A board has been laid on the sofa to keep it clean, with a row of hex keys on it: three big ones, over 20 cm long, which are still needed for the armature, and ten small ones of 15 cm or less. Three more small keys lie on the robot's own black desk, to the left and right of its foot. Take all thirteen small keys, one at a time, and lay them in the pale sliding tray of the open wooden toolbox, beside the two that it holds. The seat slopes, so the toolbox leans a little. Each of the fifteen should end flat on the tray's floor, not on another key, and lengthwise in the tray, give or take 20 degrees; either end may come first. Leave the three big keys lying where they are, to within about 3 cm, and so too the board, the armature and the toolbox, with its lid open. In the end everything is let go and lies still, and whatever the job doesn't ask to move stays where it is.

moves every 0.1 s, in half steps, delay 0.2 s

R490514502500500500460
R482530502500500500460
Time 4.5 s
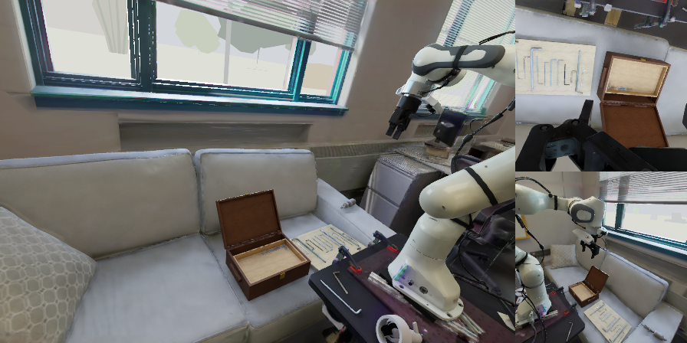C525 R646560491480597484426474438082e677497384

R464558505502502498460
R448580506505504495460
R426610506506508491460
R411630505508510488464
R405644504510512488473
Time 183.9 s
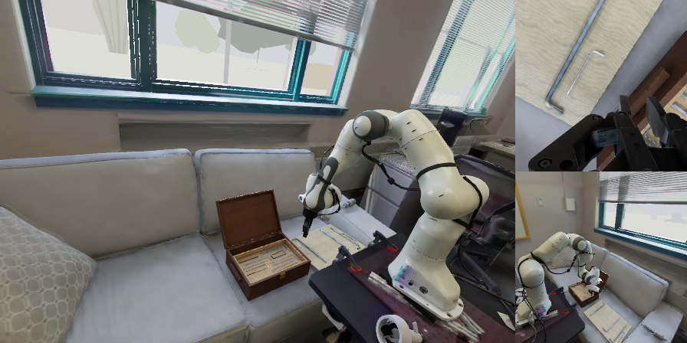C525 R597709511506600492451496413019e618544471

R529636555496560501500
R518644537496538501500
R504632522498520502500
R494618513498512502500
R490594510499508504500
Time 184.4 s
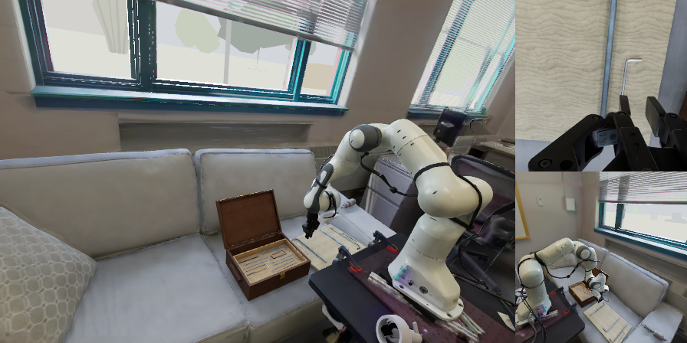C525 R606723522503599490420497440019e622558477

R490576510499506504500
R489556508501506504500
R491544506499506504500
R491534504499506504500
R493528504499506504500
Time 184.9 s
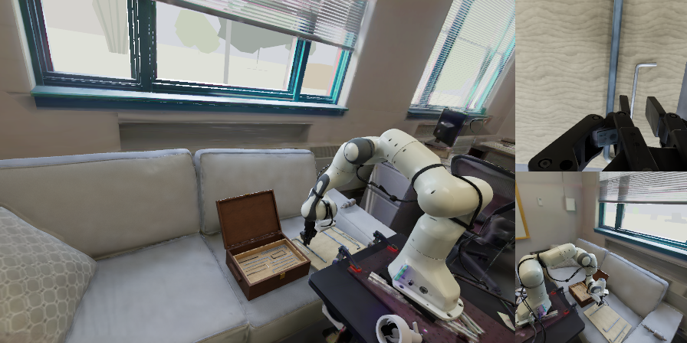C525 R607735523503599490419497441019e622570479

R494524501499506504500
R494522499499506504500
R494522499499506504500
R494522499499506504500
R496520499498504502500
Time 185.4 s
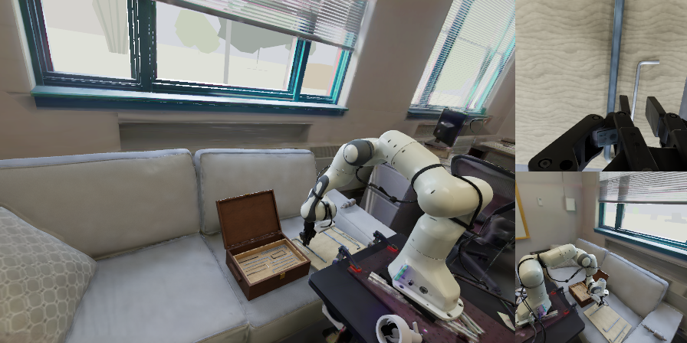C525 R606737524503600491419497441019e622572479

R496516499
R498510498
hold
hold
R500496500
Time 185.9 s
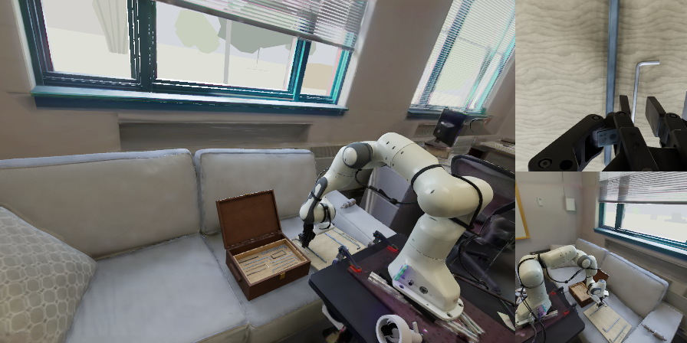C525 R606740523502599490418496444019e622575479

R500494500
R502496498
R502496498
R502496498
R502496498
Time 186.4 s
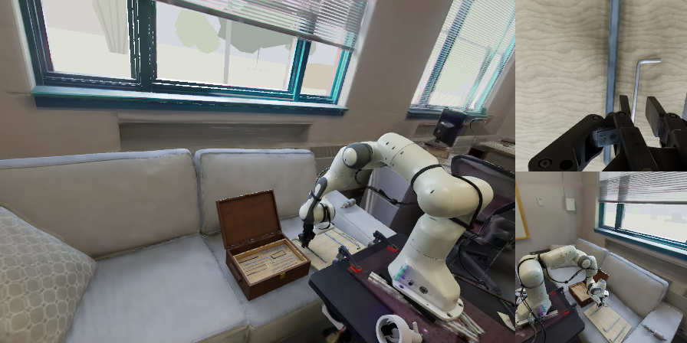C525 R605740524502600490418496443019e622576479

R502496498
R500496498
R500496500
R500496500
R500496500
R500496500
R502496500
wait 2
R502498498
R501498496
R500506492
R500512488
R500516490
R498520492
R497520496
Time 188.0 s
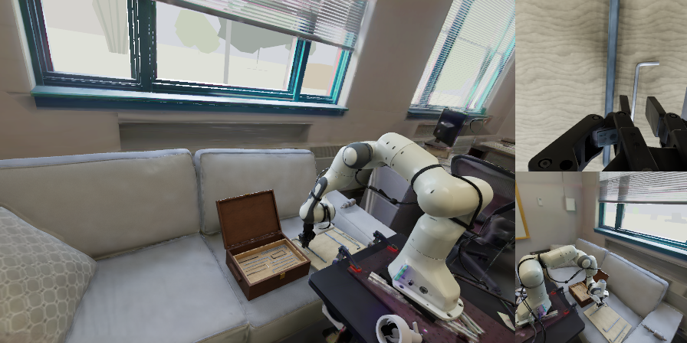C525 R606740523502599489418495443019e622575479

R496522499
R496524499
R496524501
R495524503
R495522505
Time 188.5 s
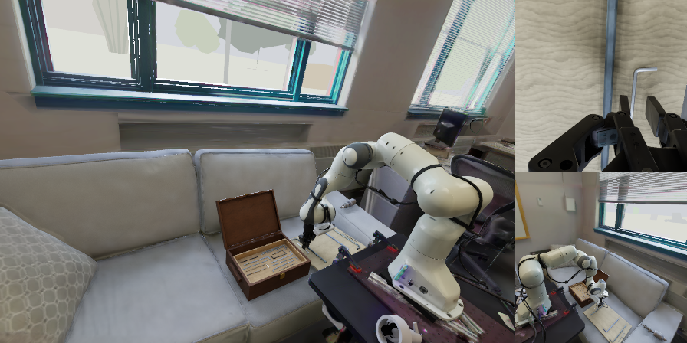C525 R606741522502599488418495443019e622576479

R493520507
R493520507
R493520507
R493518507
R495516507
R495510507
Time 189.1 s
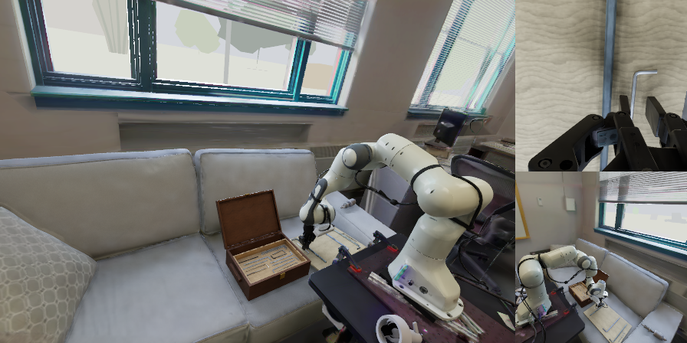C525 R606742521502599488418495443019e622577479

R497504507
R499500504
hold
hold
hold
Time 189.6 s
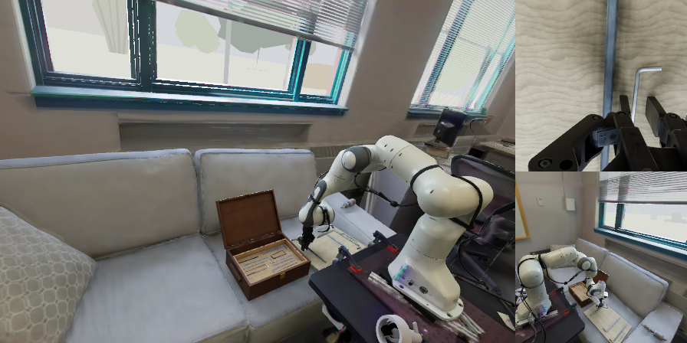C525 R605744522502599490418495443019e622579478

hold
hold
hold
R502498498
R502498498
R502498498
R502498498
R504498497
R504498497
R504498497
R504498497
R504498497
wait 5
R500496500500500502481
R500496500500500502481
R500496500500500502483
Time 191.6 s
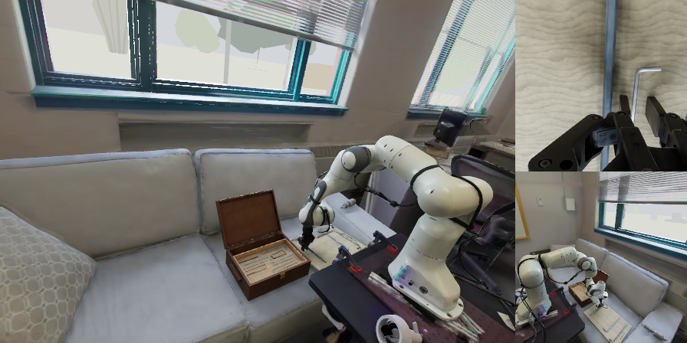C525 R605744522502599490418496443018e622579478

R498498500498500502492
hold
hold
hold
hold
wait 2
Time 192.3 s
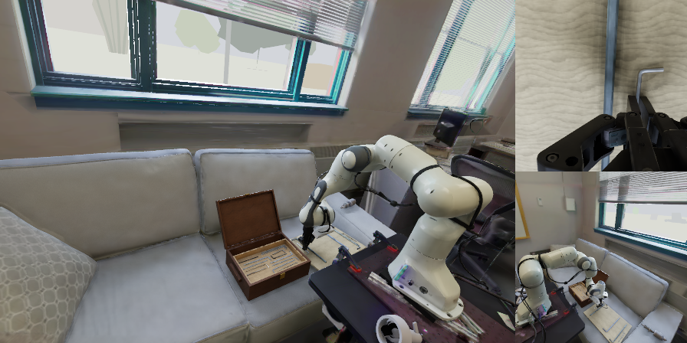C525 R606744522502600490418496443003e622579478

hold
R498482502
R498462502
R496426503500492498497
R496394499498486498497
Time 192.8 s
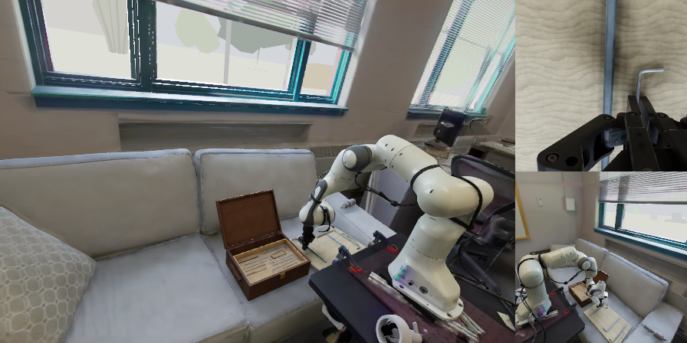C525 R605743523501600490418495443003e623577479

R473362475498466498497
R451340450498450498497
R421354410497432496497
R401374381497422496497
R387410359497412495497
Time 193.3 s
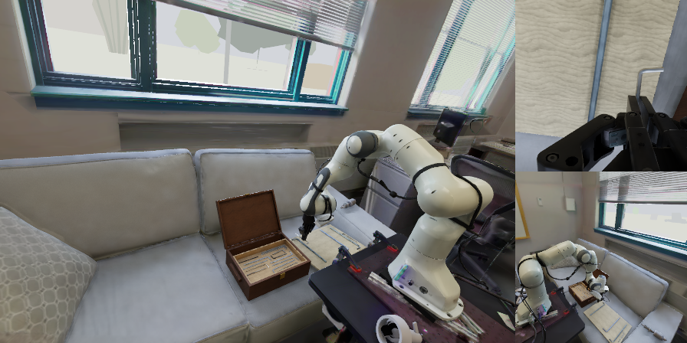C525 R599725523500600491428494431003e621562477

R383440352499406496497
R383468354499404496497
R383484362502402498497
R383498370502404500497
R380506377504408501497
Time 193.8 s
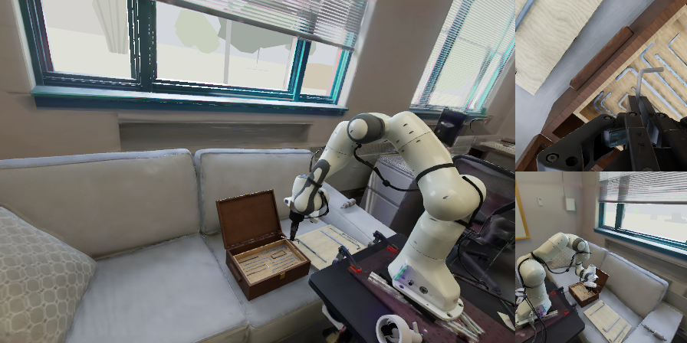C525 R575711498505599490476491403003e609546465

R376518380504414501497
R375528382504420501497
R386550400504436501497
R400572418504450499497
R436592454504470499497
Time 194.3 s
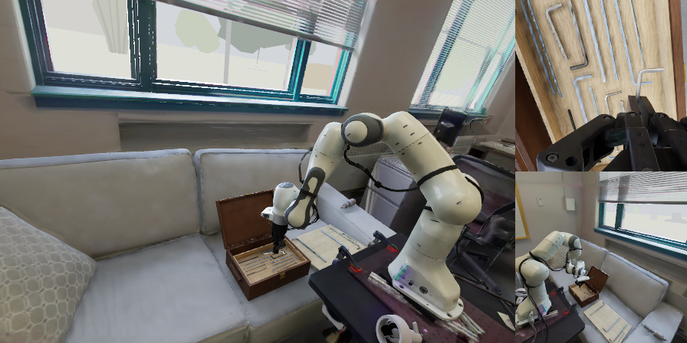C525 R551710471507599493530491405003e596547453

R464604483504482499497
R484602503506490499497
R491594516506494499497
R489578518506496501497
R487564517506496501497
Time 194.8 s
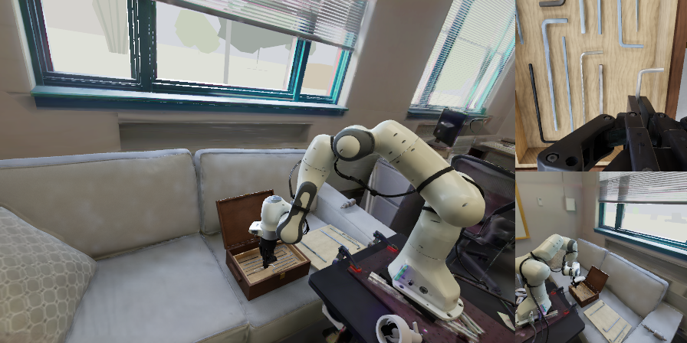C525 R543720460509599493545490411003e589556447

R485550515507496503497
R486542513507494503497
R486534513507494503497
R488530513507496503497
R488526513507496503497
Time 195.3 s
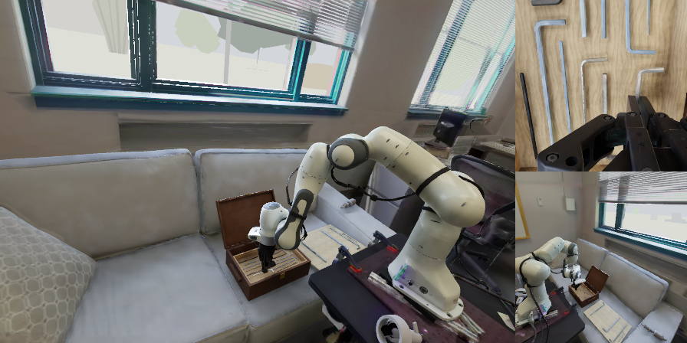C525 R543729460509599493544489411003e588564448

R490522512507496503497
R490522510507496503497
R490520510507496503497
R491520508506496501497
R495516505
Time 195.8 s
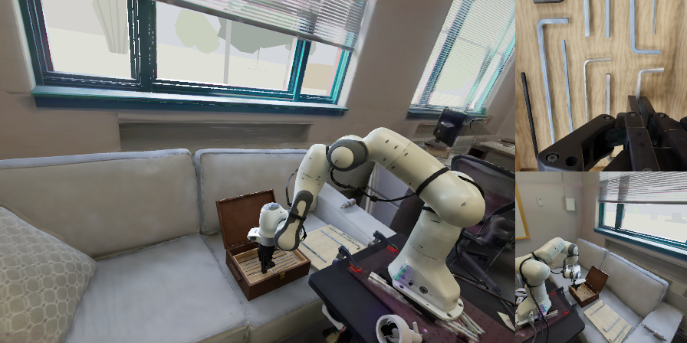C525 R543730461509599494545490411003e588566448

R494508501
R496502501
hold
R500496502
R504496501
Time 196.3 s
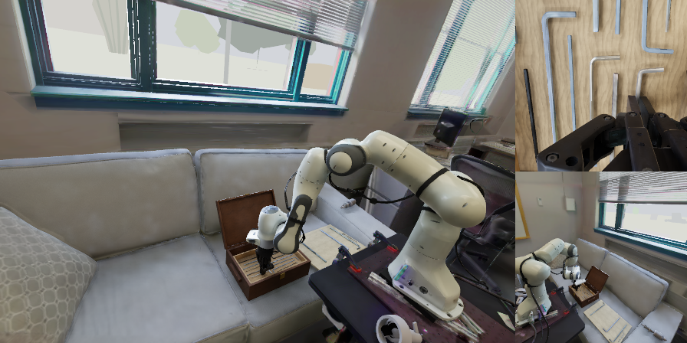C525 R541733462509600496547493412003e586568446

R504496499
R504496499
R504496497
R504496497
R504496497
R504496497
R504496497
R504496497
R504496497
R504496497
R502496498
R502496500
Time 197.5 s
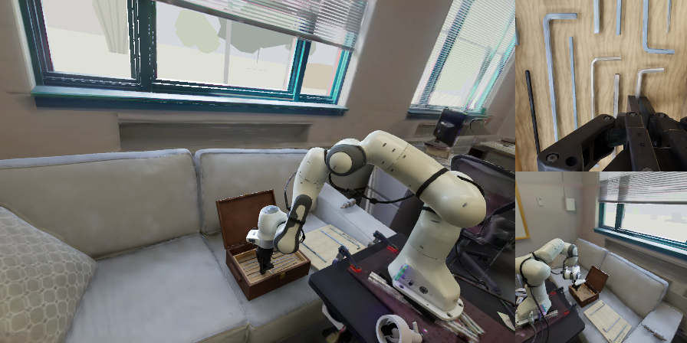C525 R541733462509600497547493412003e586568446

R500496500
R500496500
hold
hold
hold
hold
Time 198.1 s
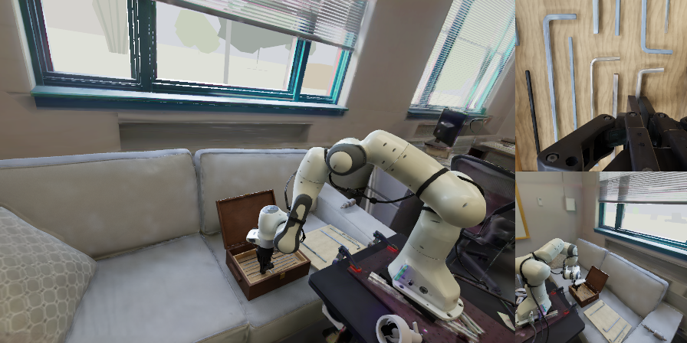C525 R542732462509600497547493412003e586568446

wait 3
R500500498500500500514
R500500500500500500506
R500500500500500500505
hold
hold
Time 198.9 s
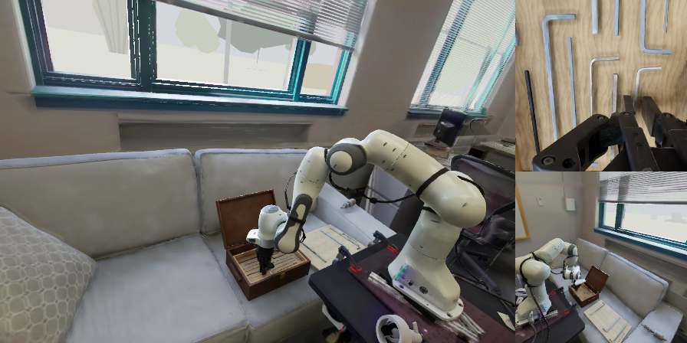C525 R542732462509600496546493412010e587567447

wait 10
R498480500
R496460503
R504426509
R511396516500502500500
R556390548500512498500
R601394576499520496500
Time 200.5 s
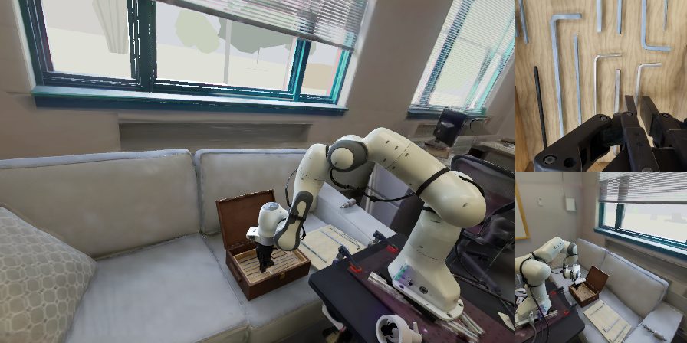C525 R541728463508600497546494412009e588563447

R640420601501530496500
R663444615501534496500
R666468616504540497500
R659484613504542501500
R652494611504544501500
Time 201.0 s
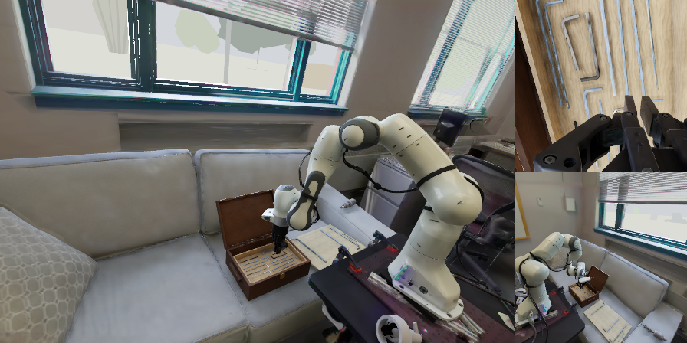C525 R560713480510599496531493405009e598548455

R646500610507548503500
R643504613507552503500
R641506617508554500500
R641510617508556500500
R642516619508558500500
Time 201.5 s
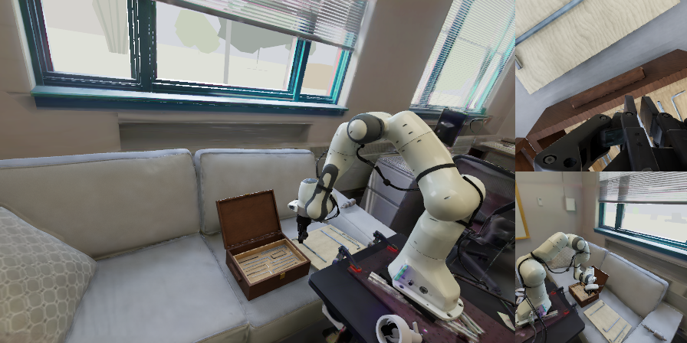C525 R592712502511599496501495400009e612545467

R641522623511558502500
R641530627510558500500
R643540627510558500500
R643546627508558498500
R643552625506556499500
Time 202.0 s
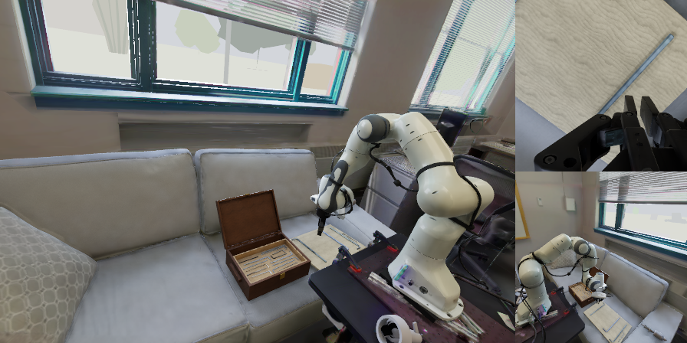C525 R622712522510599496466500406009e629547477

R645554626506554499500
R645558626506550499500
R646562628506548499500
R645572626506544499500
R643580627506540499500
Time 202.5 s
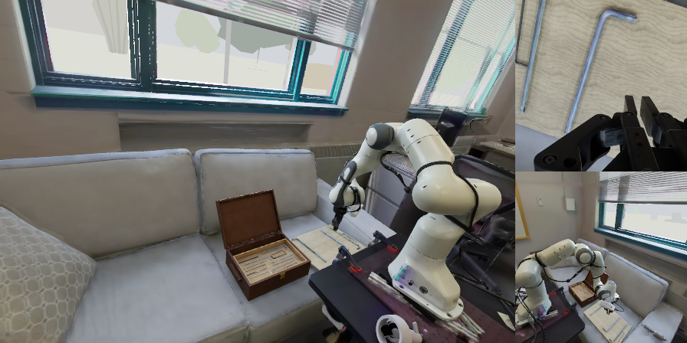C525 R652716542510599496437504423009e645556483

R629590617506530499500
R613598608504522499500
R583604588504514501500
R557606574504506501500
R527600554
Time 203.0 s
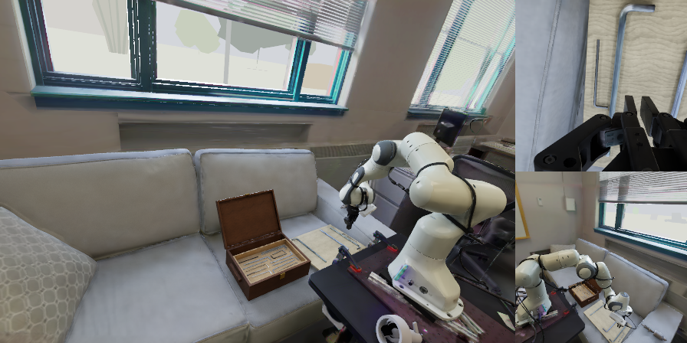C525 R680725560511599495422506438009e660573486

R508590541
R494572530
R489556525
R488538521
R489526518
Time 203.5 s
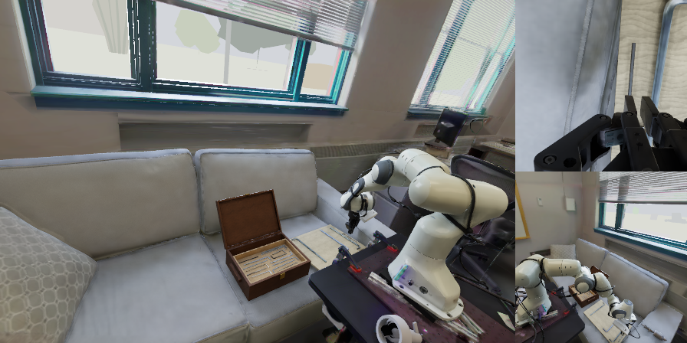C525 R688738565512599495420506440009e665593483

R491520516
R492516512
R492516510
R491518508
R491516508
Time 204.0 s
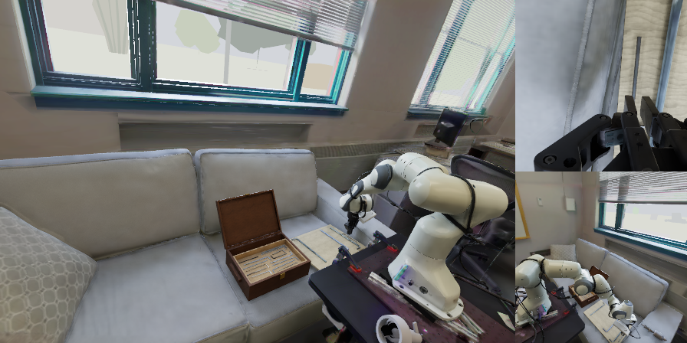C525 R687740567512599496420507440009e665597482

R494510511
R496500513
R498494513
R500492508
R500494502
